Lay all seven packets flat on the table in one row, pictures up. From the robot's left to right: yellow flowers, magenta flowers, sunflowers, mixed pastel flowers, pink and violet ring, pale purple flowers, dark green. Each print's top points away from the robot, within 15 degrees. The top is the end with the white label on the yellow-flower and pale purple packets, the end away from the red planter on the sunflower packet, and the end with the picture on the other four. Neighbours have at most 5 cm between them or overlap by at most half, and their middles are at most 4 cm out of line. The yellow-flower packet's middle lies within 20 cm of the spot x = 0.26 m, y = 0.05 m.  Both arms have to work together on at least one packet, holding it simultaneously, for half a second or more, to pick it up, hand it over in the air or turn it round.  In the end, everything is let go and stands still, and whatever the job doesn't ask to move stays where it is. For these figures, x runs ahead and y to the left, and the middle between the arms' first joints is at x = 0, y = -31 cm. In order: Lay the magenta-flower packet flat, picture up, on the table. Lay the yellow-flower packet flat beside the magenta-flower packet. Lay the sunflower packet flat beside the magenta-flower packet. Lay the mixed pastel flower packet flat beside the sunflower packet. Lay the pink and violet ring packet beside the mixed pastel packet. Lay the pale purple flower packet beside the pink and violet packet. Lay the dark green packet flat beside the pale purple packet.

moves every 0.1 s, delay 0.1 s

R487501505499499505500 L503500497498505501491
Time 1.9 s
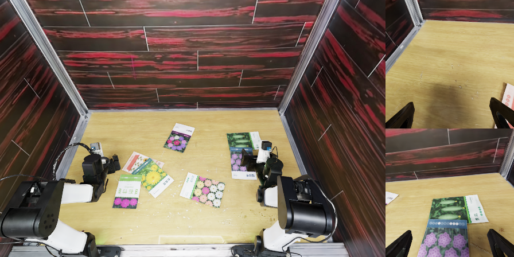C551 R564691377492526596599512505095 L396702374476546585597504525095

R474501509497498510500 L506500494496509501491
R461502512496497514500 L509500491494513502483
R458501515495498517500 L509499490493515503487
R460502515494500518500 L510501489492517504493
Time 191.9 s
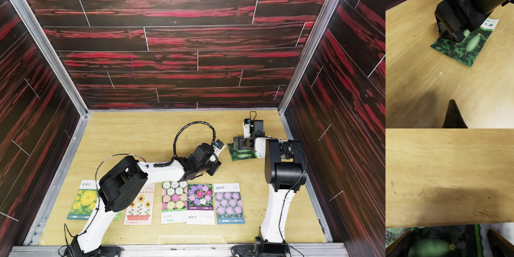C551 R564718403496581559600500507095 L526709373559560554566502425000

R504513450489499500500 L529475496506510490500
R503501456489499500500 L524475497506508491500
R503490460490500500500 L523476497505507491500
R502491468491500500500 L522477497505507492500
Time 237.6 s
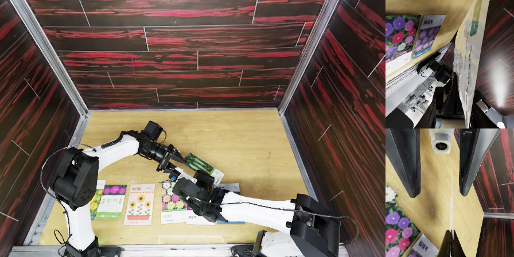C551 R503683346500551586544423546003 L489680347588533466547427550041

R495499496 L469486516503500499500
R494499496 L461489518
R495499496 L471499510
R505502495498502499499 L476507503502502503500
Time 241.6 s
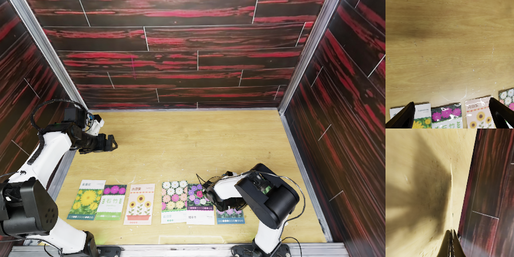C551 R562708334581547536543411518003 L406680372518590540598482496093

R500498497498499498499 L484498511505497507500
R500497497498499498499 L487498510505497506500
R500497496498499498499 L488498509505498506500
R500497496498499498499 L488498509505498506500
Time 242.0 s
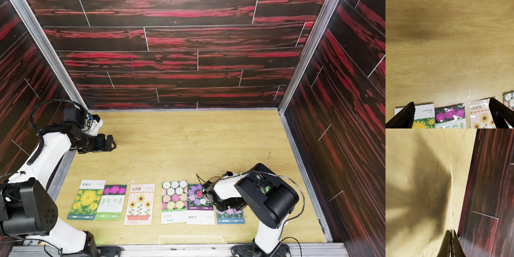C551 R562708335581546536543411518003 L405680372517590541599483497093

R501497496498500498499 L489498509504498505500
R501497496498500498499 L489499508504498505500
R501497496498500498499 L489499508504498505500
R500497497498499498499 L489498508504498505500
R500497496498499498499 L489499508504497505500
R500497496498499498499 L489499508504497505500
R501497496497499498499 L489499508504497505500
R501497497497500498499 L490499508504497505500
R500497497498499498499 L490498508504498504500
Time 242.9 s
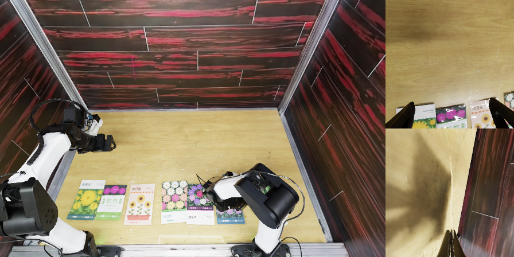C551 R562708334581546536543411518003 L404680373515590542599485496093

R500497497498499498499 L491498507504498504500
R500497497498499498499 L492498507503498503500
R500497497498499498499 L493499506503498503500
R500497497497499498499 L494499506503498503500
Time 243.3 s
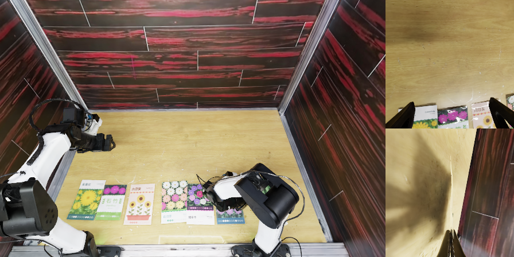C551 R562708334581546536543411518003 L403680373514589543599486497093

R500497497498499498499 L494499506503498503500
R501497497498500498499 L494499506503499503500
R501497497498500498499 L494499505503499503500
R501497497498500498499 L494499505503499503500
R501497497498500498499 L494499505502499502500
R501497497497500498499 L494499505502499503500
R501498497497500498499 L494499505503499503500
R500498497498500498499 L494499505502499503500
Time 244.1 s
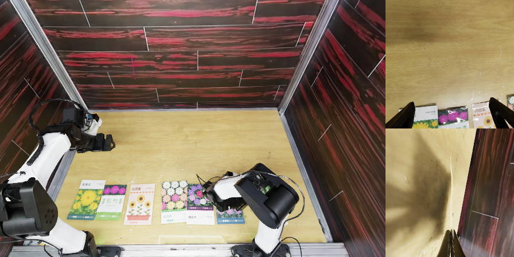C551 R562707334581546536543411518003 L403680373514589543599486497093

R500498497 L494499505502499502500
R500498498 L494499505503499502500
R500497498 L494499505502499503500
R500497498 L495499505502499503500
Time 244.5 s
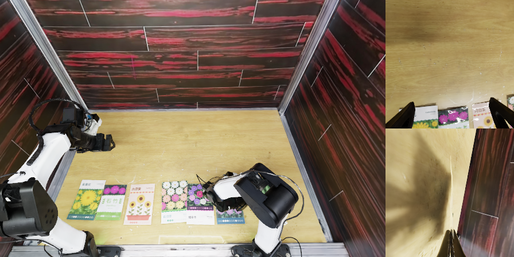C551 R562708334582546535542411518003 L403680373514589543599486497093

R500497498 L495499505502499502500
R500497498 L495499505502499502500
R500498498 L495499505502499503500
R499498499 L495499505502499502500
R499499500 L495499505502499502500
R498499500 L495499505502499502500
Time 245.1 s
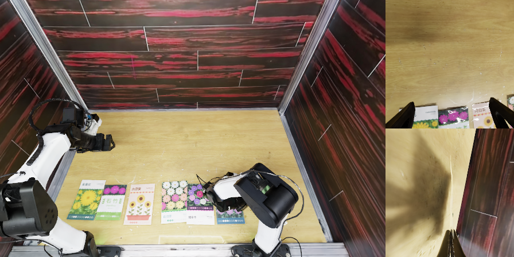C551 R563707334582545535541411518003 L403680373514589543599486497093

R498499500 L495499505502499502500
R498499501499499500540 L490499507503498505500
R498499501499499500540 L484499508504497508500
R498499501499499500540 L480500509505497510500
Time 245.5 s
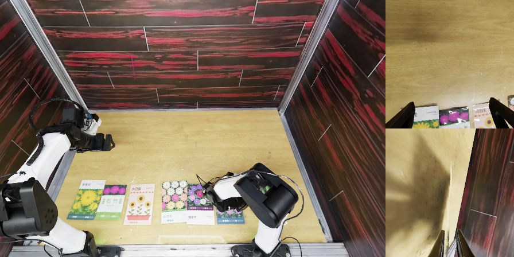C551 R563707333582545534541411519040 L402679374511589544599488498093

R498499501499499500540 L478500508505497511500
R498499501499499500540 L482501507504497509500
R498499501499499500528 L485499506503498508500
R498499501499499500512 L490498505503499506500
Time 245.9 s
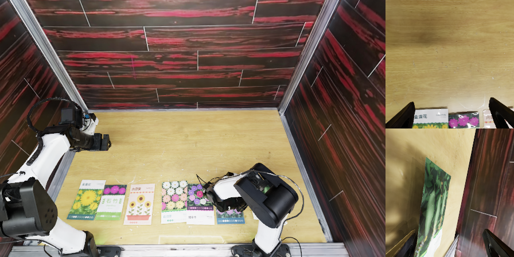C551 R563707333582545534541411519091 L397680376504588547600496500093

R498499501 L493499504502499504500
R489493496 L494499503502499503500
R480488492 L495499502
R474482487 L496499502
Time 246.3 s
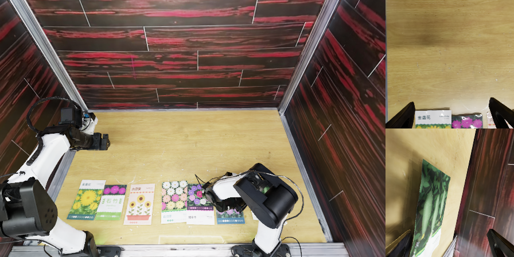C551 R559705334581545538540411520095 L396680376502588547600498500093

R476479481500504500500 L496500502
R486474481499506501500 L497500502
R493470484498507501500 L497500502
R506474500499508509500 L497500501
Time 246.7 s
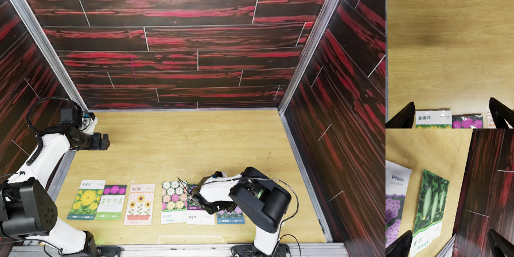C551 R550699332579545540541411520095 L396680376502588547600498500093

R512478515501507518500 L497500501
R517483527502505524500 L497500501
R513489535503503527500 L497499502
R506494540503499527500 L497499502
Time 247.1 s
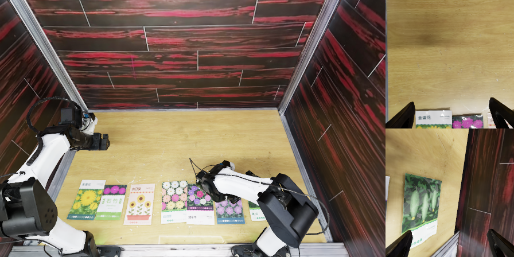C551 R556690336574557535556418513095 L396680376502588547600498500093

R501495544503497528500 L497499502
R499494547505496530500 L498499501
R498492550507496531500 L498499501
R496490552508495532500 L498499501
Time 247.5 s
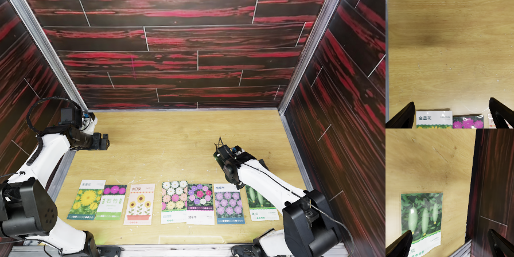C551 R563688348558575533577437507095 L396680376501588548600498500093

R495488553509495533500 L498499501
R495486553511495533500 L498499501
R495486553511495533500
R491492542509494525500
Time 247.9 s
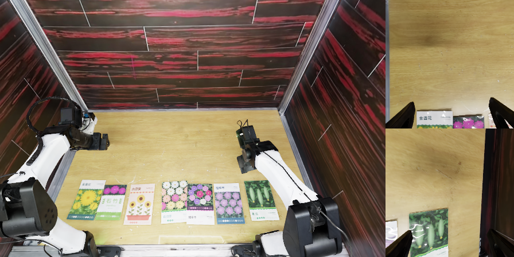C551 R567684359536586536592461502095 L396680376501588548600499500093

R490492539509494523500
R490491536509495521500
R493488538510496521500
R496488534510498517500
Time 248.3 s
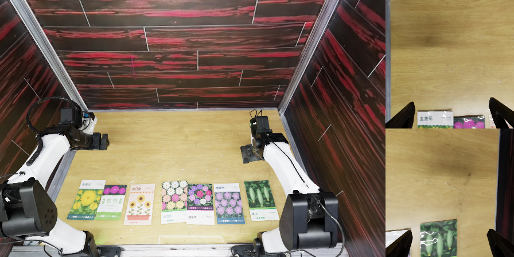C551 R567683366522590538597476502095 L395679377500587548600499501093

R495489530509497515500
R494490528509497514500
R496490527509498513500
R497490525509498511500
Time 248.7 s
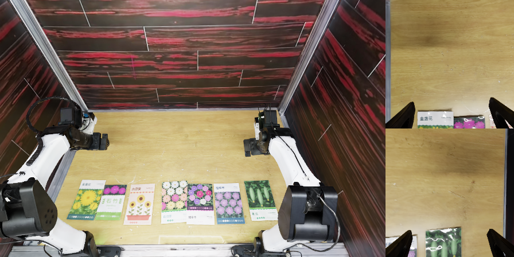C551 R568682371512591540599487501095 L395679377500587548600499501093

R496489524509498510500
R497488525509498510500
R498488525509498510500
R498489523508498509500
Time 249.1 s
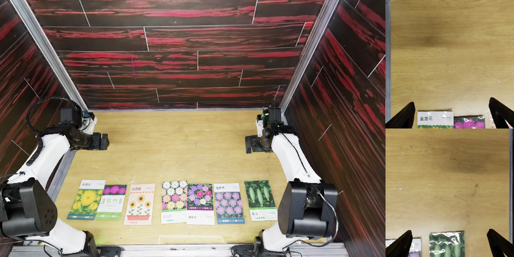C551 R568682373506591541600494500095 L395679377500587548600499501093

R497491519507498507500
R496492517507498505500
R496493515507498504500
R497493514507498504500
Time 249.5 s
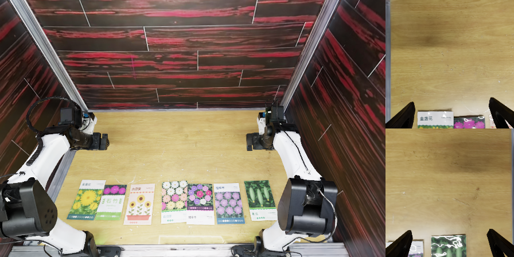C551 R568681375503591542600497500095 L395679377500587548600499501093

R497493514507498504500
R497493514507498504500
R497493514506499504500
R497493514506499504500
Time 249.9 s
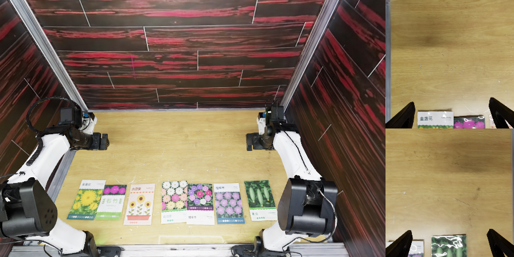C551 R568681375501591542600498500095 L395679377500587548600499501093

R498493513506499503500
R499494513506499502500
R499494513506499502500
R499494513506499502500
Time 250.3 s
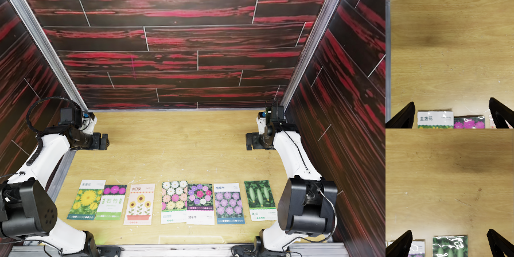C551 R567681376501591542600499501095 L395679377500587548600499501093

R499494512506499502500
R500494512506500502500
R500494512506499502500
R499494512505499502500
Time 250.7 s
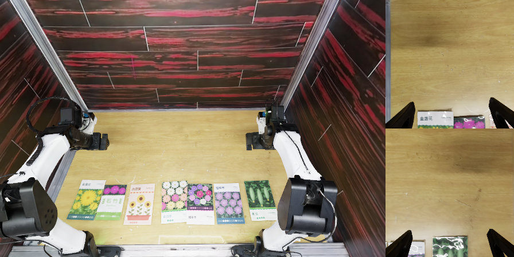C551 R567681376501590543600499501095 L395679377500587548600499501093

R499494511505499502500
R499494511505500502500
R499494511505500502500
R499494511505499502500
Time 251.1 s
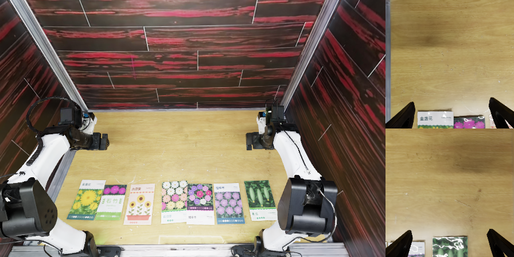C551 R568681376501590543600499501095 L395679377500587548600499501093

R499494511505499502500
R499494511505500502500
R499494511505500502500
R499494511505499502500
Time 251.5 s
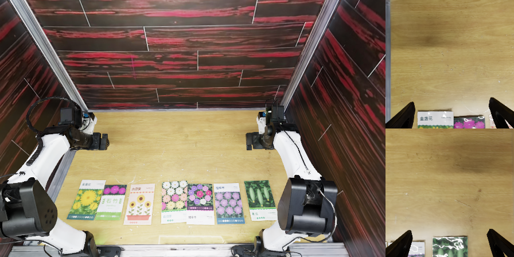C551 R568681376501590543600499501095 L395679377500587548600499501093

R499494511505499502500
R499494511505500502500
R499494511505499502500
R499494511505499502500
R499494511505500502500
R499494511505500502500
R499494511505500502500
R499494511505499502500
R499494511505499502500
done
